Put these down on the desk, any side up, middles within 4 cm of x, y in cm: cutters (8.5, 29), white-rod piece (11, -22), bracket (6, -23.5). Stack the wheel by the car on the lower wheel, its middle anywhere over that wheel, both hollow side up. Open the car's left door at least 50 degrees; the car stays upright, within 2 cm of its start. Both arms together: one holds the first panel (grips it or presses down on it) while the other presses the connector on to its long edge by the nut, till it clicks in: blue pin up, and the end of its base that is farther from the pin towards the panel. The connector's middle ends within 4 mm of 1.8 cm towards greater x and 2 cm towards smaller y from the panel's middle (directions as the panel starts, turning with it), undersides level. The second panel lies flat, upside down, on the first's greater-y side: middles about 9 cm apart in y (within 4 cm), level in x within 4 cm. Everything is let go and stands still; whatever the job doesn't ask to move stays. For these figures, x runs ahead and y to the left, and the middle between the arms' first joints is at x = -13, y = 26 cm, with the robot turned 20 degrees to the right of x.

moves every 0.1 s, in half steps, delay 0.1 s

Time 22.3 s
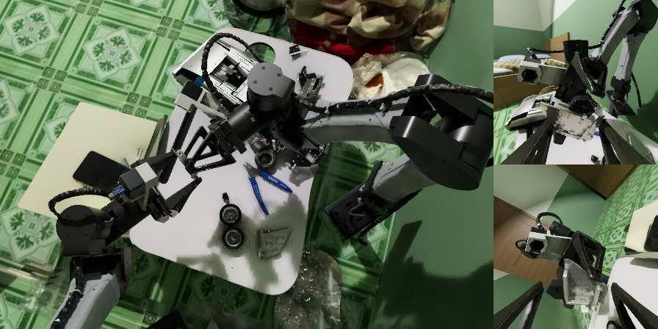C576 R474648288420501440474589537093 L476649291580500560560500420061

hold
R500498500499500502460
R500498500499500502460
R500500500500500500460
R503498499500500500460
R503498499500500500460
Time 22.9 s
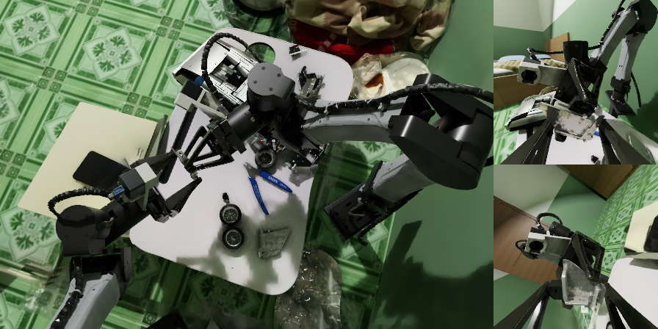C576 R473648288420501440473589538073 L476649291580499560560500420061

R501498498500500500460
hold
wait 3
L500502500500500500520
L500502500500500500520
L500502500500500500518
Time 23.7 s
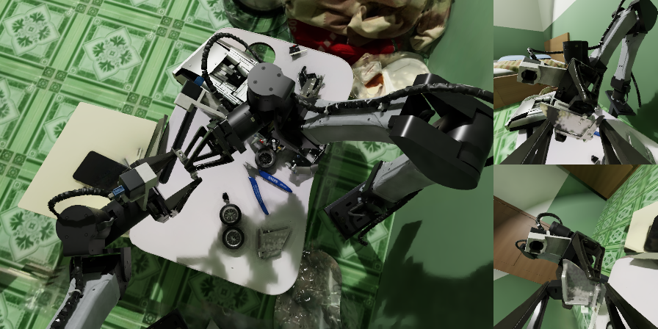C576 R473648288420501440473589538073 L476649291580499560560500420070

hold
hold
hold
hold
hold
L486502489495500504500
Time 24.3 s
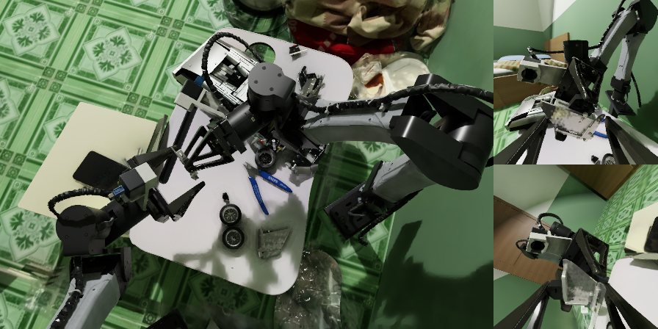C576 R474648288420501441473589538073 L476649291580499560560500420079

L471502478492500509500
L456504465486500515500
L449506453483502520500
L451516450478506522500
L456526449473508521500
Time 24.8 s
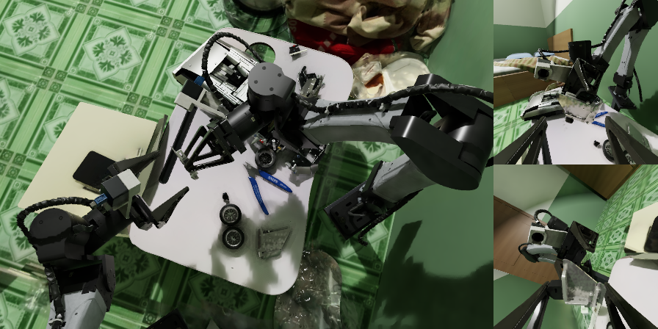C576 R474648288420501441473589538073 L468646287577507564563504423079

R506506490510498499490 L470538441464504521500
R510508483522498499490 L482542432459500522500
R519516465539496497490 L496558421457498526500
R523526453553494497490 L498574417455494529500
R528544440569488494490 L500582430457494526500
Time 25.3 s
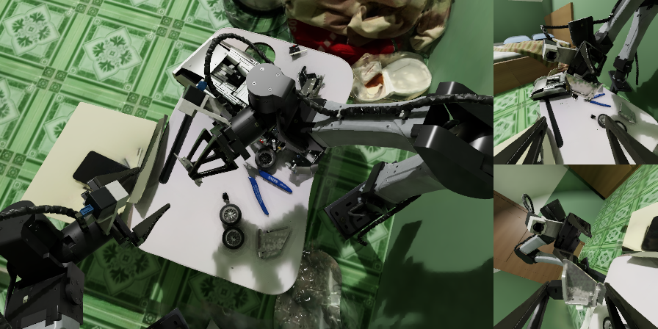C576 R476647285420507440473584547073 L461649279572528563565505424079

R532562433579482488490 L498574445462496522500
R543586423593468485490 L498552464473498514500
R553604415604458480490 L501530475483500509500
R561614413611444482490 L503514483491502504500
R567618419613434481490 L504506489
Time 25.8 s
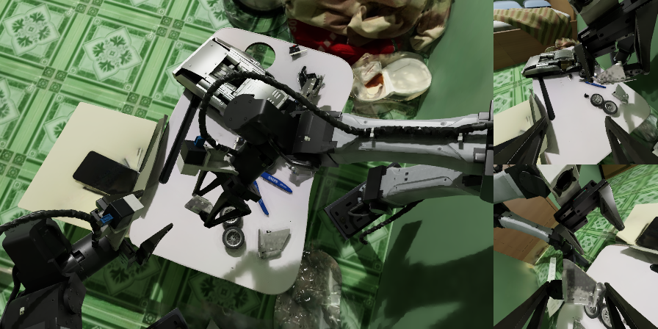C576 R481655267432541439462552577073 L460659272566546560567500426079

R566614432611424484490 L503502490
R560614442607418484490 L505500491
R556614452601412486490 L504498493
R554608460595406484490 L503496495
R546598469590400486490 L502496497
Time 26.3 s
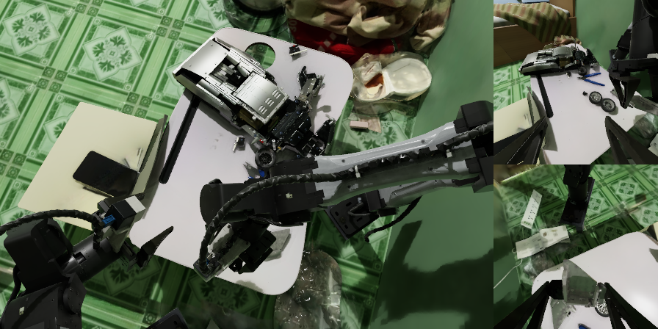C576 R491673248465581453424506565073 L460660271566548558567499426079

R541590473584396484490 L503496499
R538584483578396481490
R538580490573396478490
R533578503559416479490
R531578511546436481490
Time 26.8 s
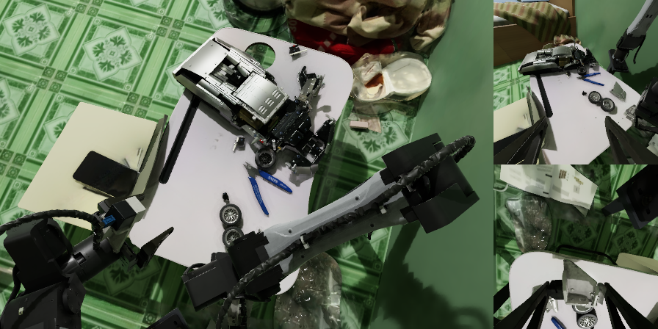C576 R496688238491598483400492505073 L460660271566548558567499426079

R526568520530462485490
R518558517517478487490
R515540514509490489490 L508500502489496498500
R516534512507494488490 L516502505479492497500
R521528512507498488514 L533510510451480497490
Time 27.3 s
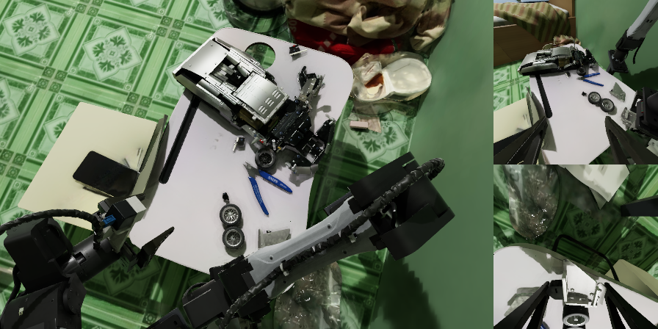C576 R497696238496600496402495483073 L461659271566548557566498425079

R521526512505498487512 L542524515427468498490
R522526510505498487511 L557544522408452506485
R523526511505498487500 L561566527397438513490
R523506511505500487500 L567584528400422527484
R518480508503500490500 L564594533406412537489
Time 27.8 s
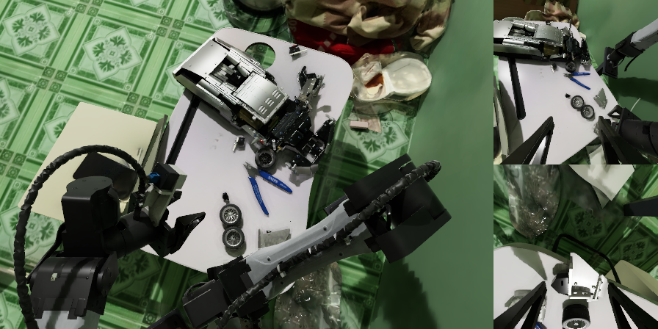C576 R497698239498600498402497481084 L478660274561569539573470439058

R524434495501500494500 L565604536427400550484
R531396483 L562606541443394557489
R558378457 L551604539468396558490
R584374436 L536596542487400557500
R600410436499506497500 L515582537504410551500
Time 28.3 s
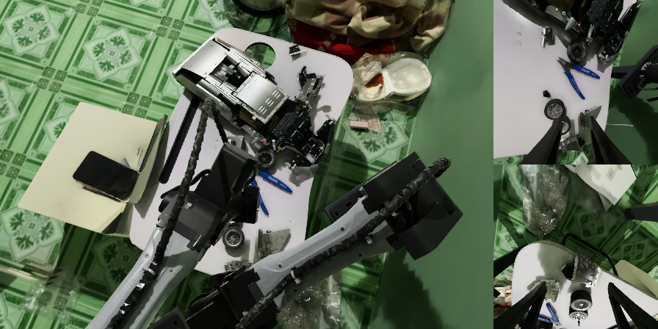C576 R502687235500600499402499478084 L501677278526594523597476490037

R599442447501510494500 L503568534516422547500
R573470467501514494500 L489552526520438537500
R551482477499514497500 L482540522518452532500
R528484488497512501500 L473526519515466525500
R516484496497510501500 L470518515511478521500
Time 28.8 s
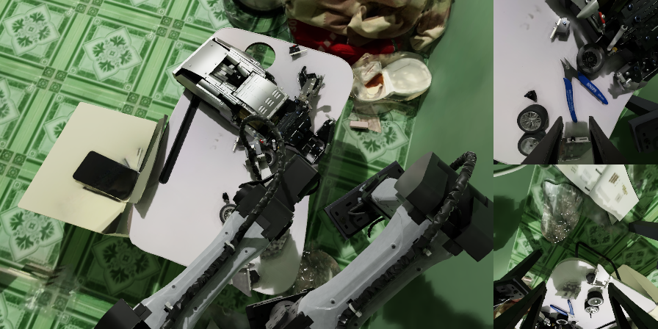C576 R517681225502600500403502477084 L509687281499595531597493524036

R509484501497508501500 L469514509506486517500
R507482500497506501500 L470514508504490516500
R507482500497506501500 L472516504503492515500
R507482500497506501500 L472516504503494515500
R504484500 L477516503501496514500
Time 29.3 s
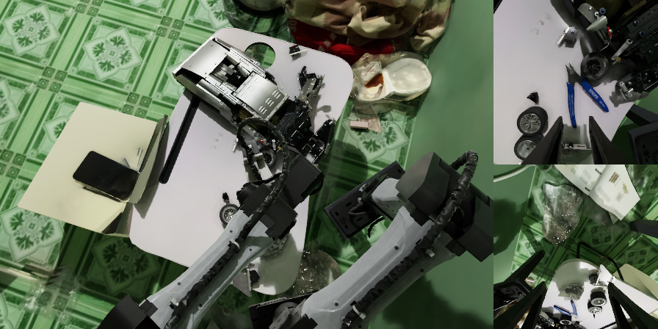C576 R518681224502600501402502480084 L507687283495594534595495530036

R503488499 L481512500500498512500
R501492498 L488508497500498507500
R500496496 L494502499
R500498496 L497502498
R499498495 L498502496
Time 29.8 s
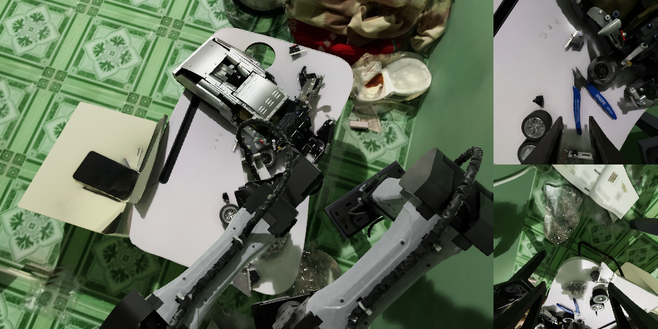C576 R519679225502600500402502482084 L505689284489593535595499531036

R498498496 L498502496
R498498496 L499502497
R498498496 L499502497
hold
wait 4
L503498499498502499487
